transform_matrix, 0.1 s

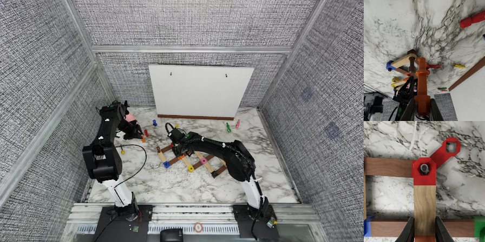R 324 76 49, 30 20 -93, 56 -83 0, 26. L 352 288 174, 10 -46 -88, 99 1 11, 19. Camera -124 59 886, 64 0 -77, 0 -100 0
right matrix: 0.774 0.559 0.298 0.324 0.522 -0.829 0.200 0.076 0.359 0.000 -0.933 0.049; gripper: 0.026
left matrix: 0.043 0.994 0.102 0.352 0.886 0.010 -0.464 0.288 -0.462 0.110 -0.880 0.174; gripper: 0.019

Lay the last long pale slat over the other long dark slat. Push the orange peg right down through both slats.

right matrix: 0.775 0.557 0.297 0.324 0.520 -0.830 0.199 0.076 0.358 0.000 -0.934 0.044; gripper: 0.014
left matrix: 0.044 0.994 0.102 0.352 0.886 0.008 -0.463 0.288 -0.461 0.111 -0.880 0.175; gripper: 0.006
